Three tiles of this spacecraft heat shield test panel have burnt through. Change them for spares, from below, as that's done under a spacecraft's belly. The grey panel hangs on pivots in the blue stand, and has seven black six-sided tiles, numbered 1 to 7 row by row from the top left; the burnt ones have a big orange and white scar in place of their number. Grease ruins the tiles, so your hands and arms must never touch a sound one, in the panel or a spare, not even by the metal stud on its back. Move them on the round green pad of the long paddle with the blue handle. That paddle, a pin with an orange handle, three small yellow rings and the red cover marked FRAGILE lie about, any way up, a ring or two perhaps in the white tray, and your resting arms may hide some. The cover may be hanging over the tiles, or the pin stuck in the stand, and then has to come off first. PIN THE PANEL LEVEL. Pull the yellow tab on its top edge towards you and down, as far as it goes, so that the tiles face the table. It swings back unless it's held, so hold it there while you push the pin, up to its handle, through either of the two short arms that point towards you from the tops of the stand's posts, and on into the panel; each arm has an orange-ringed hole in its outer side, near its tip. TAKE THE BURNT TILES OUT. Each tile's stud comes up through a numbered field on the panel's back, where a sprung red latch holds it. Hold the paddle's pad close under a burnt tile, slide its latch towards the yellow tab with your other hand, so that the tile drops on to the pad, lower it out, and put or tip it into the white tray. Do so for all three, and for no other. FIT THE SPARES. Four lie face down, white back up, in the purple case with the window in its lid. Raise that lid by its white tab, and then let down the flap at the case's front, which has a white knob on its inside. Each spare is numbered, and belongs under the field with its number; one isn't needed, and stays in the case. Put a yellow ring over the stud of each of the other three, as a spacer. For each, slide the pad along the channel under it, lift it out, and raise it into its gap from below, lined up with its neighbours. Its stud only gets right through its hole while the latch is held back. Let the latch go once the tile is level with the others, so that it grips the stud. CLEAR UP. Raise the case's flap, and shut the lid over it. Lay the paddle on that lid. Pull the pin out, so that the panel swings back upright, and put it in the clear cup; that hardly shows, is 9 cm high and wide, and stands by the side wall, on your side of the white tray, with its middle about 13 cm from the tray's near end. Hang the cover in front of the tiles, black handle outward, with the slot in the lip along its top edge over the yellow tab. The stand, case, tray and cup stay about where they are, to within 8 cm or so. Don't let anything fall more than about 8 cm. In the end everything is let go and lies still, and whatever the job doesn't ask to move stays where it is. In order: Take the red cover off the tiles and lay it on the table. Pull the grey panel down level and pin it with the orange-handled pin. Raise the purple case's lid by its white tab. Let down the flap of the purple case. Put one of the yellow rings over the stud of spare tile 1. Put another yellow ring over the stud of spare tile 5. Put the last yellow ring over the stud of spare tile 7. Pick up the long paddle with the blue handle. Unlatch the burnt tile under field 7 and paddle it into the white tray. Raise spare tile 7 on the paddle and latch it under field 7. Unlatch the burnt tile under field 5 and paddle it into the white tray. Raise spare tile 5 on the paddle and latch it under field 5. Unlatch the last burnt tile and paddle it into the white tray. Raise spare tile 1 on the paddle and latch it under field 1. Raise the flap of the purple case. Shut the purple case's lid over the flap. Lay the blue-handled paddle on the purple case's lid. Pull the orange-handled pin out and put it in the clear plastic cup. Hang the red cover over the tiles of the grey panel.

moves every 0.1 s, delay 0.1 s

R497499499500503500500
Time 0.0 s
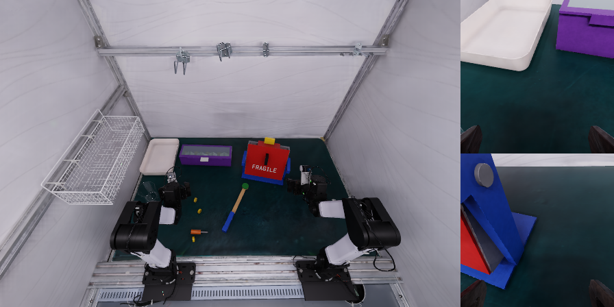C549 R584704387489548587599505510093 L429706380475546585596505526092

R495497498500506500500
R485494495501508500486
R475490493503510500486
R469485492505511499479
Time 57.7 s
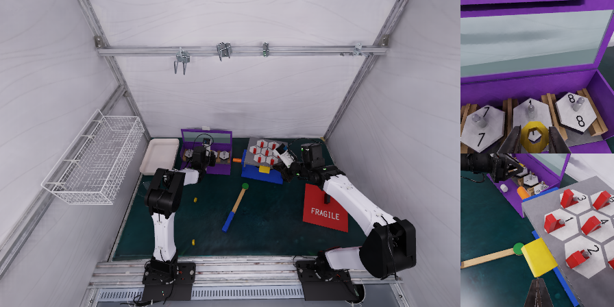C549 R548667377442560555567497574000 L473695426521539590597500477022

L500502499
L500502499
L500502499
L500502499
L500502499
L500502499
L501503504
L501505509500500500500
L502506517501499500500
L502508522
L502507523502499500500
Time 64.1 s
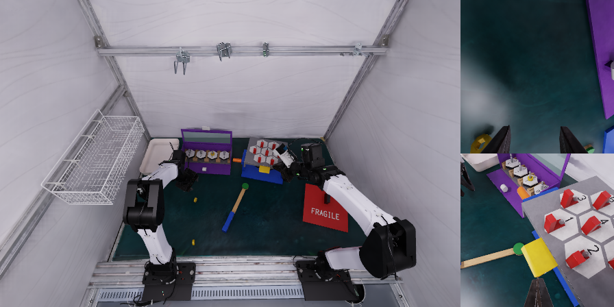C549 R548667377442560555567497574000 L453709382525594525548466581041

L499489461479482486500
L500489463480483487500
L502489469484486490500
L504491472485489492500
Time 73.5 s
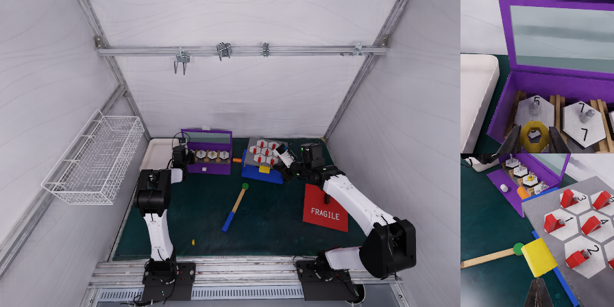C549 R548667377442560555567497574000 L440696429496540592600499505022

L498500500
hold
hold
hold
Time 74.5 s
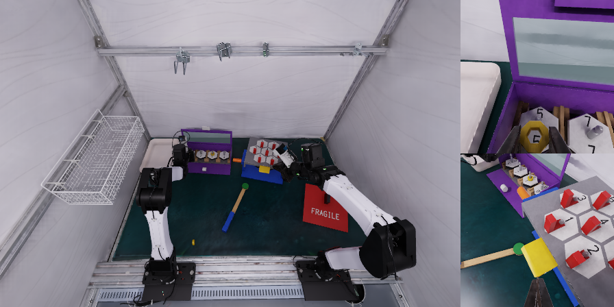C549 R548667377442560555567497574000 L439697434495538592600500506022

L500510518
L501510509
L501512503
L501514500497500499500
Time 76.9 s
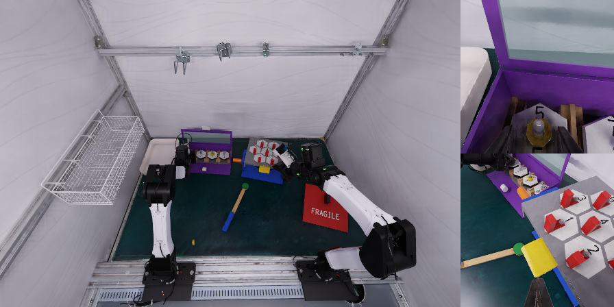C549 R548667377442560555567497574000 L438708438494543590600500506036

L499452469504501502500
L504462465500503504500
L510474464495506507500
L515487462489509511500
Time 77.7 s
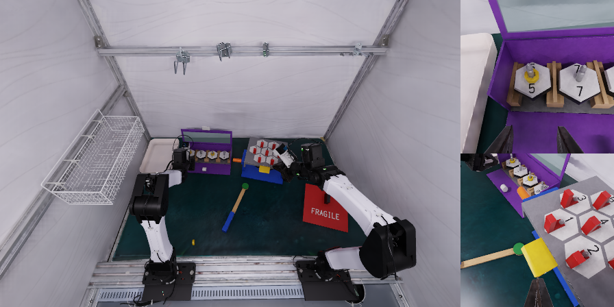C549 R548667377442560555567497574000 L442700418497555584599511497036

L513497468490509511500
L515495465489510512500
L514497462488511513500
L511498466490509511500
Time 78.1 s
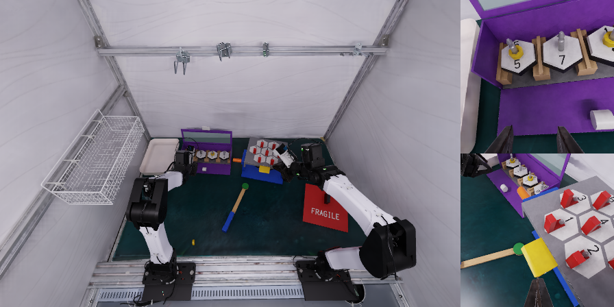C549 R548667377442560555567497574000 L446702409498564576597520486036

L512498463489511511500
L512499460488512512500
L510498465490510510500
L512498461489511511500
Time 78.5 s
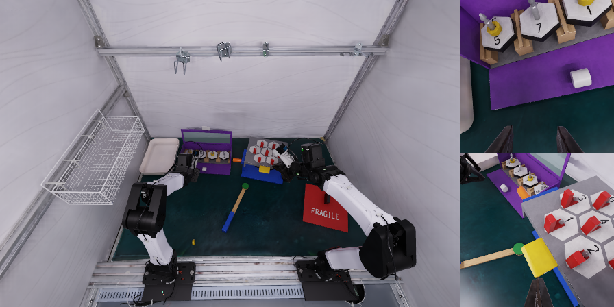C549 R548667377442560555567497574000 L449704399498573568593527473036

L512499458487512512500
L509499463489510510500
L509500460488511511505
L508501456487512512505
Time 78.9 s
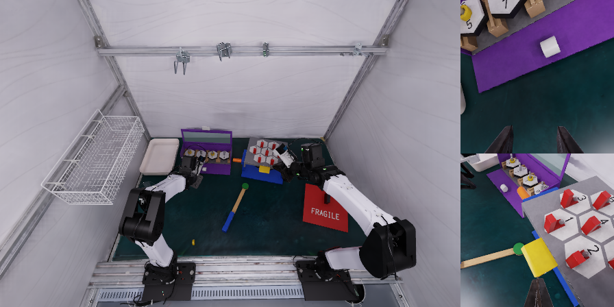C549 R548667377442560555567497574000 L453704389498580560587531461037

L507501461489510510500
L508500458488511511500
L506500455487512512500
L504500461489510510500
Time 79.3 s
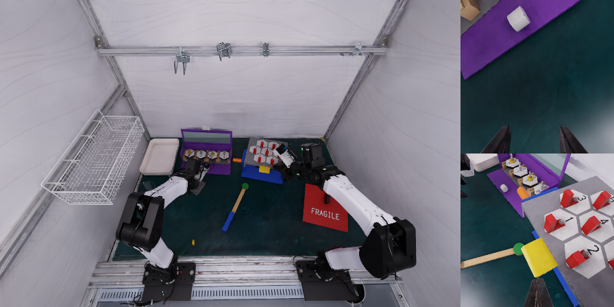C549 R548667377442560555567497574000 L456705379496586550579534449041

L504500458488511510500
L504501454487512511500
L503500460489510510500
L503500457488512510500
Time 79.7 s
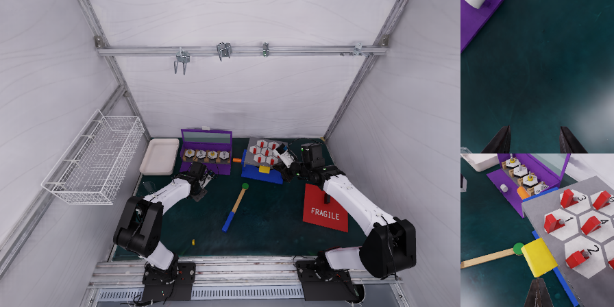C549 R548667377442560555567497574000 L459706368493591541570534437041

L501500454486512511500
L499499461489510510500
L501499456487511510500
L499500452486512511500
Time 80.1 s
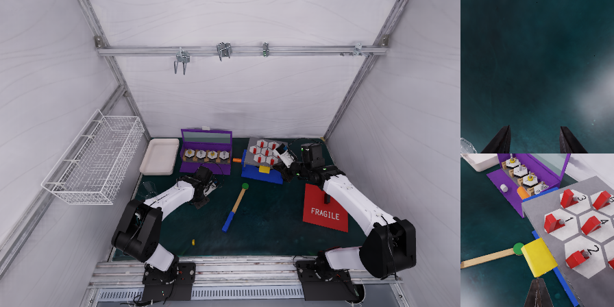C549 R548667377442560555567497574000 L461707358489594531560532426041

L498499459488510510500
L498499456487511510500
L496499453486512511500
L496498460489510509500
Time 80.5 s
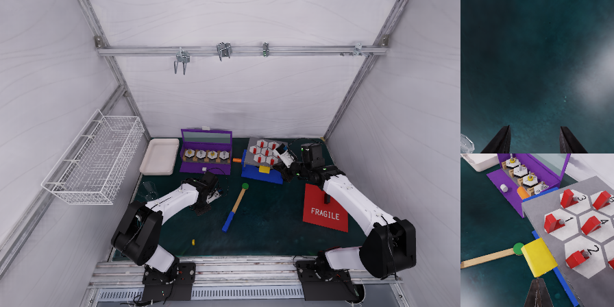C549 R548667377442560555567497574000 L463708348484596522549527417041

L495498455487511510500
L494497452486511510500
L493497460488509509500
L493497455486510510500
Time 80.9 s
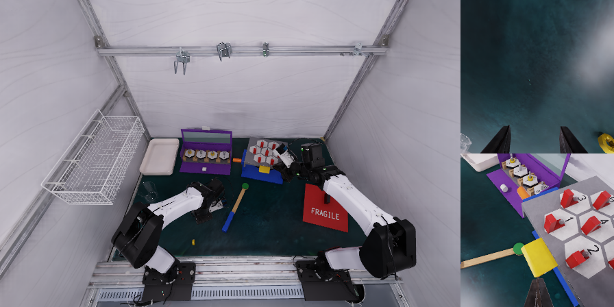C549 R548667377442560555567497574000 L464708337478597514537521409041

L493496452485511510500
L492497458487509509500
L491497457486508509500
L490497460487507509500
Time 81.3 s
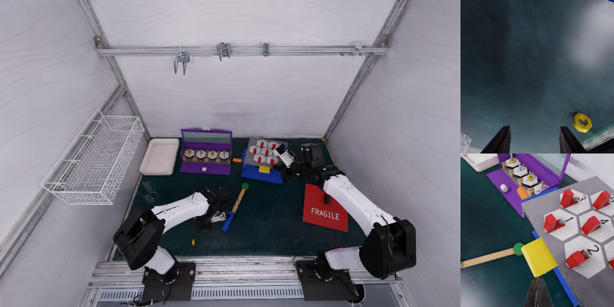C549 R548667377442560555567497574000 L465708328472596507524514404041

L490497460487507509500
L490497466489505508500
L489499470490504507500
L489501473490505507500
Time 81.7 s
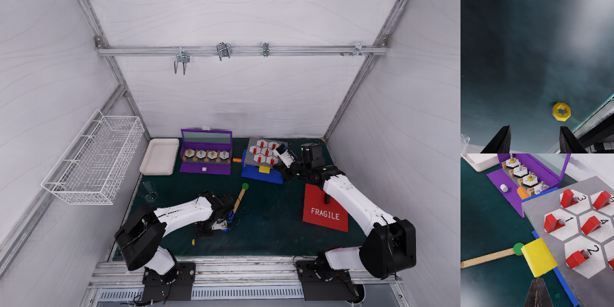C549 R548667377442560555567497574000 L466708321468595503515509402041

L490503473491505507500
L490503475491505506500
L487503479493503506500
L485503483494501506500
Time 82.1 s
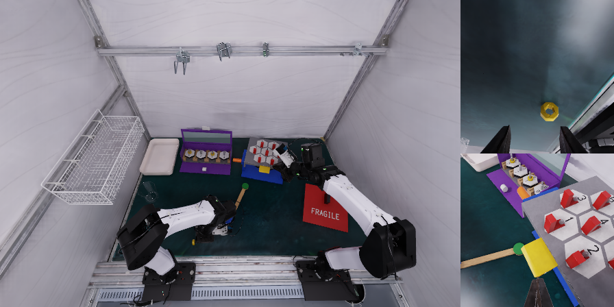C549 R548667377442560555567497574000 L466710317465594501509505401041

L485504486494500505500
L486504487495500505500
L488503489496501504500
L490501490496501503500
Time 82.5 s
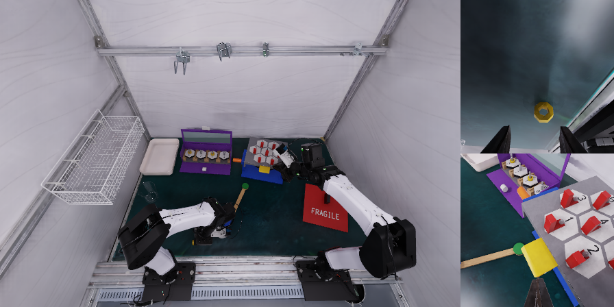C549 R548667377442560555567497574000 L464711315462593500509503400041

L492499491496501503500
L492499491496501503500
L492499491496501503500
L492498491496501503500
L493498491497501503500
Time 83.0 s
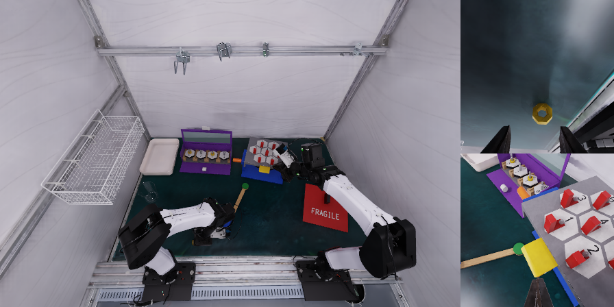C549 R548667377442560555567497574000 L463712314462592499509503400041

L493497493497500502500
L495498494
L497498496
L499498498
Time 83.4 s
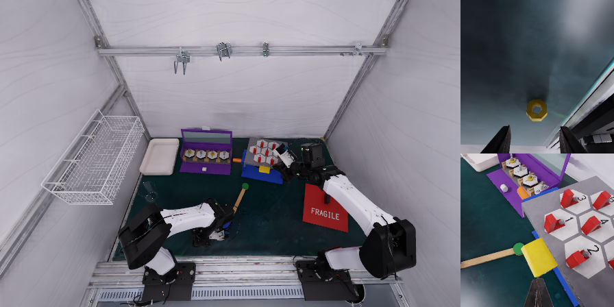C549 R548667377442560555567497574000 L461712313460591497509500400041

hold
hold
hold
hold
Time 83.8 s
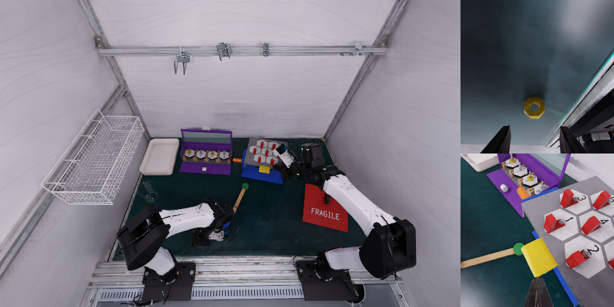C549 R548667377442560555567497574000 L461711312460592496509500400041

hold
L500506503501501499500
L500511505502502498500
L497518505502502498500
L496522506503501498500
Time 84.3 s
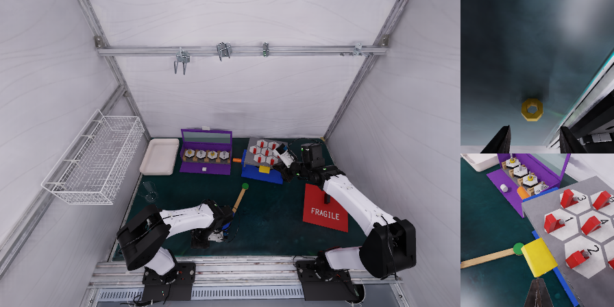C549 R548667377442560555567497574000 L460713312459591496508499400041

L495520504502500498500
L495517503502499500500
L499511505
L501507506
